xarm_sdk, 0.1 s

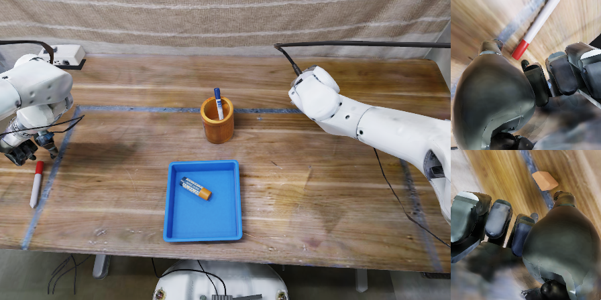R 718 -323 73, 3 -50 -87, -100 -6 0, 40, tips -12 -135 246, -11 -184 247, 5 -143 145, 30 -140 147, 46 -147 132. L 552 456 65, -25 -1 -97, -5 100 0, 43, tips -49 139 236, -47 192 233, -22 150 141, 1 149 140, 15 160 128. Camera 159 -76 769, 50 2 -87, 0 -100 -3
right.set_servo_cartesian([717.9, -323.4, 73.0, -179.9, -29.8, -86.4])
right.set_gripper_position(360)
right.move_thumb(-12.1, -134.7, 246.1)
right.move_index(-11.5, -183.9, 246.9)
right.move_middle(4.8, -143.5, 144.8)
right.move_ring(29.8, -139.7, 146.6)
right.move_little(46.2, -147.1, 132.3)
left.set_servo_cartesian([551.8, 455.6, 65.3, 179.9, -14.7, -176.9])
left.set_gripper_position(387)
left.move_thumb(-48.7, 139.1, 235.5)
left.move_index(-47.5, 192.2, 233.4)
left.move_middle(-21.8, 149.8, 141.5)
left.move_ring(0.9, 149.2, 140.5)
left.move_little(15.2, 159.9, 128.1)

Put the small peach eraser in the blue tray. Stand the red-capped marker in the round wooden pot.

right.set_servo_cartesian([718.2, -327.9, 70.9, -180.0, -29.9, -86.3])
right.set_gripper_position(389)
right.move_thumb(-11.7, -135.6, 245.8)
right.move_index(-11.4, -183.8, 246.8)
left.set_servo_cartesian([552.2, 460.8, 61.2, 180.1, -14.6, -177.0])
left.set_gripper_position(377)
left.move_thumb(-48.5, 139.4, 235.5)
